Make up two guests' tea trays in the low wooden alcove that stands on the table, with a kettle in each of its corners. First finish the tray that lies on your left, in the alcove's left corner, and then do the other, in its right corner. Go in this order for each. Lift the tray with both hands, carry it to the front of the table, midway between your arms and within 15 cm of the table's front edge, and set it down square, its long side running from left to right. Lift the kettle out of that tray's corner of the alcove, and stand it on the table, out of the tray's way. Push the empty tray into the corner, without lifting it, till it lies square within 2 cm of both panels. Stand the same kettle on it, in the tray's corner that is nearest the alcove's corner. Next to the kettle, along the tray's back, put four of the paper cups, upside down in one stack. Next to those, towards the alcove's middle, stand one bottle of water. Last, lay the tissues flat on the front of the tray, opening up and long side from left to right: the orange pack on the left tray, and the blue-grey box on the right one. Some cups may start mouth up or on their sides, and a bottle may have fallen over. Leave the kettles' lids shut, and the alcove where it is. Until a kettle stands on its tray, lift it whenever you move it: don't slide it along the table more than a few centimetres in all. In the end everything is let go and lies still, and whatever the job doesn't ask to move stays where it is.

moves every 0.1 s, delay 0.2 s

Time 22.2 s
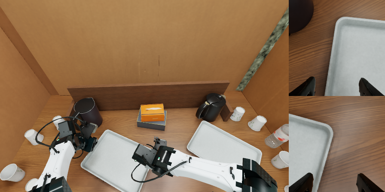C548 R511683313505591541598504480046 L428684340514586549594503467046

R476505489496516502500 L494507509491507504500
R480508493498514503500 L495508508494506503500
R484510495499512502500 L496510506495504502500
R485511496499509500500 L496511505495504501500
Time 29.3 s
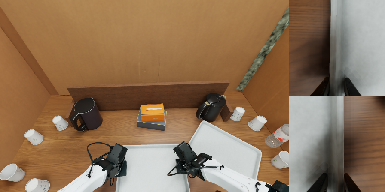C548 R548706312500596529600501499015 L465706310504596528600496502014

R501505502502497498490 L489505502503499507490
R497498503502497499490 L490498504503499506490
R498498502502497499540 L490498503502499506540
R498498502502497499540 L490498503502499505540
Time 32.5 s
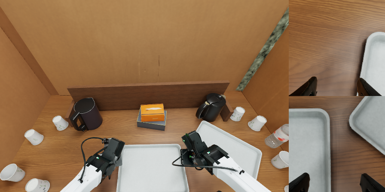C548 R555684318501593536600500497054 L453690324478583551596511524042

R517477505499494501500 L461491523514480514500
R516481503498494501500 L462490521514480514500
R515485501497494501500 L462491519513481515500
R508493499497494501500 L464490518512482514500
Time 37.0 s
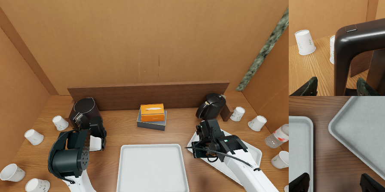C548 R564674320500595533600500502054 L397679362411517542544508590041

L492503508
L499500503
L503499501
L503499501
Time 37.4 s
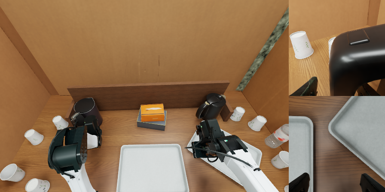C548 R564674320500595533600500502054 L392680365411518543545509589041

L503499500
L502499500
L502499500500500500465
L502499500500500500465
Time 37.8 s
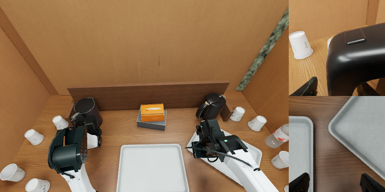C548 R564674320500595533600500502054 L392680365412518543545509589041

L502499500500500500486
L502499499501500499490
L502499499501500499490
L501499499501500499490
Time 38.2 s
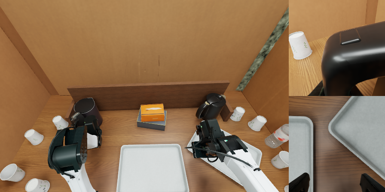C548 R564674320500595533600500502054 L392681366412518544546510588017

L501483500503499500490
L500467501505499500490
L499456501506499501490
L499445502507499501490
L498434504510500502490
L498424506513500503490
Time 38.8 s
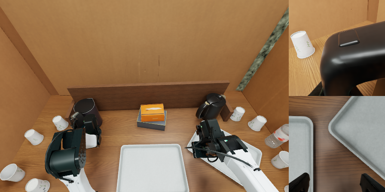C548 R564674320500595533600500502054 L393678364412524542546516587017

L496417506517500503490
L496422508521499502490
L496430509524499502490
L495425507524499502490
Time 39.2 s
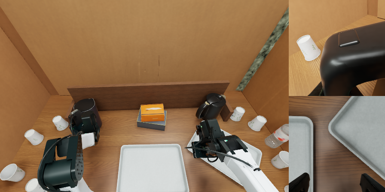C548 R564674320500595533600500502054 L393672362414528542549525584017

L495435490520499501490
L493440476518499501490
L492445478520497501490
L491456473518496501490
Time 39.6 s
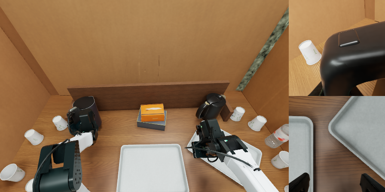C548 R564674320500595533600500502054 L394665360415528545551524583017

L491465469517496501490
L489468462516495501490
L486465460517494502490
L483463462518492502490
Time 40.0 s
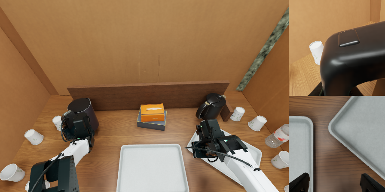C548 R564674320500595533600500502054 L392663351414527544550523584017

L481464464518492502490
L477465467517491502490
L475467469517490503490
L470469474516488504490
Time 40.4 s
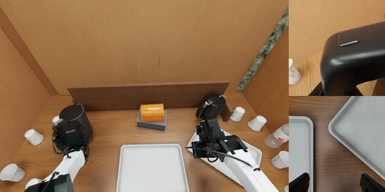C548 R564674320500595533600500502054 L387662338411527538544522587017

L466470478516487504490
L461468484517485505490
L457467488518483506490
L455468492517482506490
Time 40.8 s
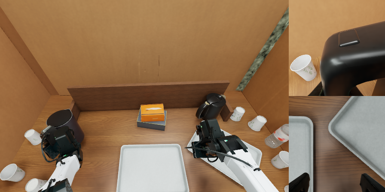C548 R564674320500595533600500502054 L376662326407527525531522592017

L453463493518480508490
L455463493519478510490
L457466492520477511490
L470476492518482510490
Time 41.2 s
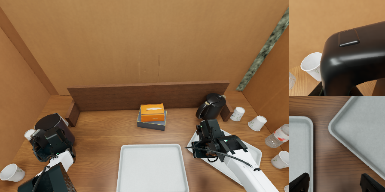C548 R564674320500595533600500502054 L364666323405529510517525595017

L482482493516486509490
L490483495515490509490
L492483497514492508490
L494484496514493508490
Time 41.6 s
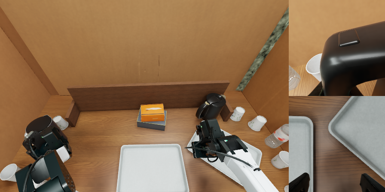C548 R564674320500595533600500502054 L358669321404528500507524597017

L495486495513493507490
L495485495513493507490
L494484496514494508490
L493483498515494509490
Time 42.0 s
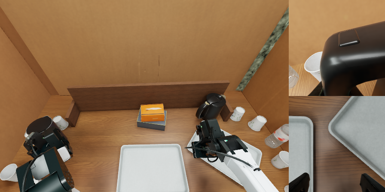C548 R564674320500595533600500502054 L358672321404527499506524597017

L492483499515494509490
L492485499515494508490
L493484498514494508490
L494481497514494507490
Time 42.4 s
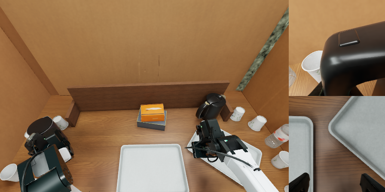C548 R564674320500595533600500502054 L358674322403525500505522597017

L494478497514494507490
L494477497514494508490
L494477496514494508490
L494477496513494507490
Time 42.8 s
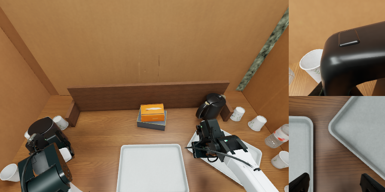C548 R564674320500595533600500502054 L357675322403525500505521598017

L495480496511494506490
L496483497509496505490
L496484500507497504490
L497487502505499503490
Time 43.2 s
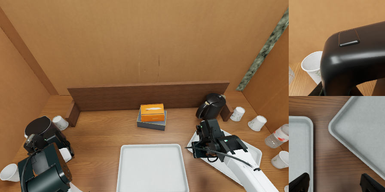C548 R564674320500595533600500502054 L357673321402522497500515599017

L498489503503500502490
L498489503503501502490
L498490503502501502490
L499492503
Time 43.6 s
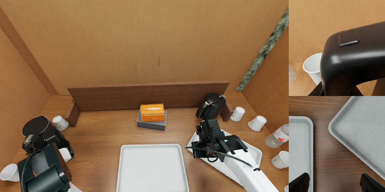C548 R564674320500595533600500502054 L356672321402521496498512599017

L499495503
L500498502
hold
hold
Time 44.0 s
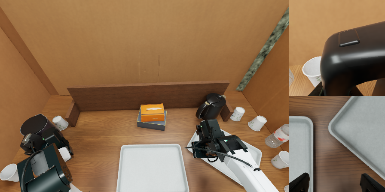C548 R564674320500595533600500502054 L356670321402519496498510599017

hold
L506511502499501499490
L511520502499502498490
L512523501498502498490
L512535498496501496490
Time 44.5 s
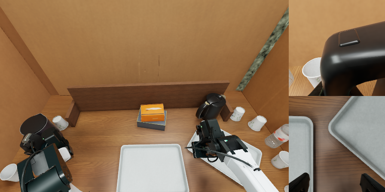C548 R564674320500595533600500502054 L356668321402518497498509600017

L511543498494501495490
L510544497492500494490
L510545496492500493490
L510541495493500494490
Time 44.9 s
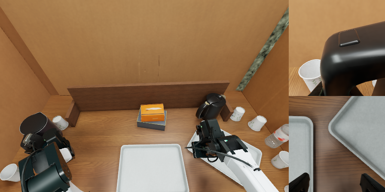C548 R564674320500595533600500502054 L356670322401515498499505600017

L510538496494500495490
L510538496494500494490
L510535495493500494490
L508528494494500495490
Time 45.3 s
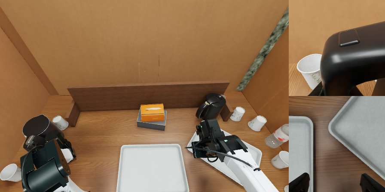C548 R564674320500595533600500502054 L356674322401516498498506600017

L505521493495499496490
L505521494495499496490
L506522494495500496490
L506522495495500496524
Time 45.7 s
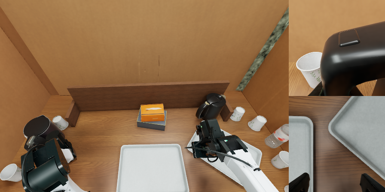C548 R564674320500595533600500502054 L356675322401516497498506600017

L506522495495500496524
L508528494491500493515
L508531493487500493500
L507529494488501493500
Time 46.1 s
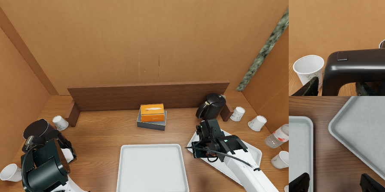C548 R564674320500595533600500502054 L356673322401513497497498600039

L506528494488501493500
L506526495489501494500
L505521497491501495500
L503512498494501497500
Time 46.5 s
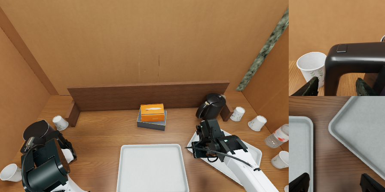C548 R564674320500595533600500502054 L357676321401516496497503600039

L502505500497501499500
L501503501
L501502501
hold
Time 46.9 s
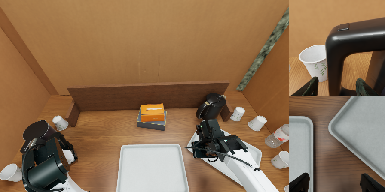C548 R564674320500595533600500502054 L357679320402519496497509600039

L500498502
L500498502
L500499501
hold
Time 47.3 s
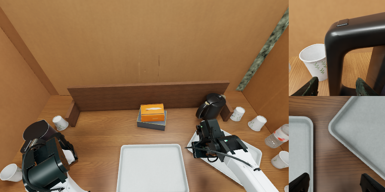C548 R564674320500595533600500502054 L357680320402519496497509600039

hold
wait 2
L514495501
L529491501
L526488499
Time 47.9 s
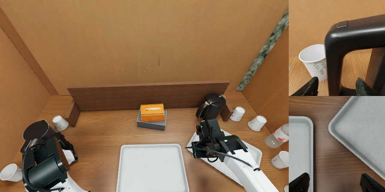C548 R564674320500595533600500502054 L358680321402519497498509600039

L525482496505498503500
L528485494504498501500
L534490496501502498500
L533490497502505498500
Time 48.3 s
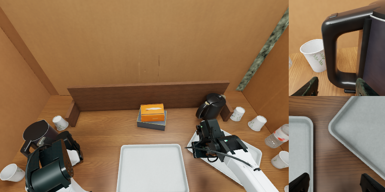C548 R564674320500595533600500502054 L369680322402521500503514599039

L530492497502507497530
L529495497500507496530
L527496498500508495514
L526496500501508495500
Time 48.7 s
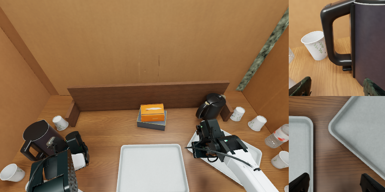C548 R564674320500595533600500502054 L379680321404526507512518598062

L526497501502509494500
L526499502502509494500
L526499502502509494500
L525500502501509494500
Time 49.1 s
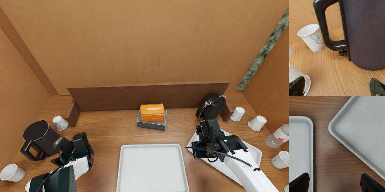C548 R564674320500595533600500502054 L390680321407534516525523594069

L525500502501509493500
L526500503501509493500
L526498505502509493500
L526495507503509493500
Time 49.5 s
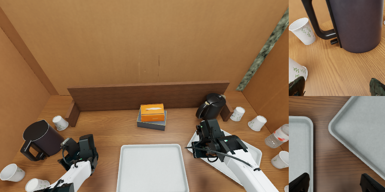C548 R564674320500595533600500502054 L399682320412542524537527589069

L527491509504509492500
L529487513505509492500
L532487514506510491500
L534489512505510490500
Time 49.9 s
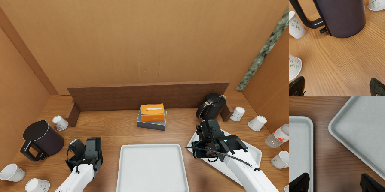C548 R564674320500595533600500502054 L407684320418549531549530582069

L537493509502511489500
L540494509501512488500
L543495509501512487500
L544496509501512486500
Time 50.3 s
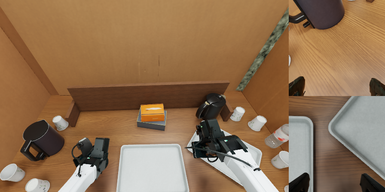C548 R564674320500595533600500502054 L421684321430559540565530570069

L545498508499512486500
L545501506497513486500
L546504505494513487500
L546506503492513488500
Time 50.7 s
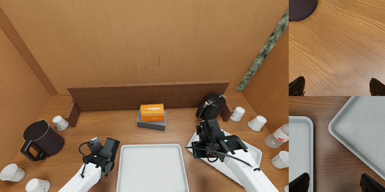C548 R564674320500595533600500502054 L433686322442568546577527558069

L547505503492513487500
L547502503493513487500
L548500504494514486500
L548500503494514486500
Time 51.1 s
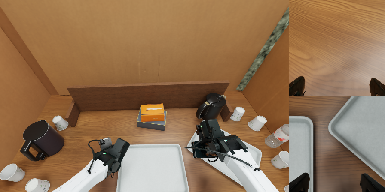C548 R564674320500595533600500502054 L448690322458578546588524540069

L548501503493515487500
L549500503493515487500
L536498504495511490500
L537497504496511489500
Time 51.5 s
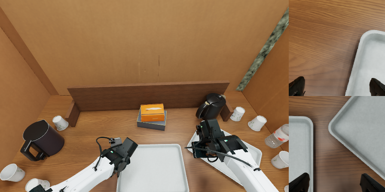C548 R564674320500595533600500502054 L462692321474586544596516524069

L541499504495513489500
L547502504494514488500
L547504503494513489500
L534501502496509492500
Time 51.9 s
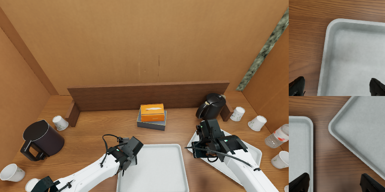C548 R564674320500595533600500502054 L473694321488591541599508511069

L519506500497505495500
L507510499499502497500
L502514497498501499500
L497516493497501501500
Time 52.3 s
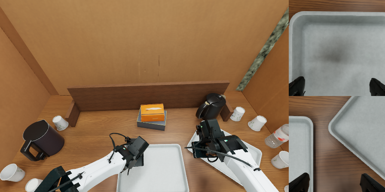C548 R564674320500595533600500502054 L482698321497593537600502502069

L498513494
L500509498
L501508500
L502508500500500499500
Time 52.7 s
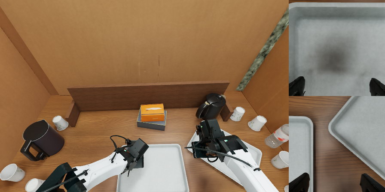C548 R564674320500595533600500502054 L481703320497594535600502501069

L501509500
L501509500500500499500
L501508500
L501505499
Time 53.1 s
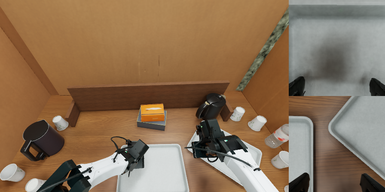C548 R564674320500595533600500502054 L482705321498593536600502501069

L501502499
hold
hold
hold
